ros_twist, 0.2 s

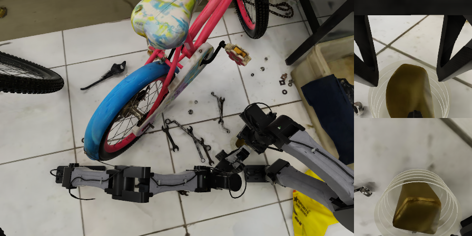R 133 -285 96, 0 0 -100, -65 -76 0, 57. L 100 -260 73, 66 -67 -34, -71 -71 3, 0. Camera 51 1 874, 21 -1 -98, 0 -100 1

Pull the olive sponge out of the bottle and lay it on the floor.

right_twist: {linear: {x: -0.004, y: -0.001, z: -0.017}, angular: {x: 0.01, y: -0.02, z: 0.03}}
right_gripper: {position: 0.057}
left_twist: {linear: {x: 0.001, y: -0.001, z: 0.002}, angular: {x: 0.01, y: 0.01, z: 0.00}}
left_gripper: {position: 0.000}
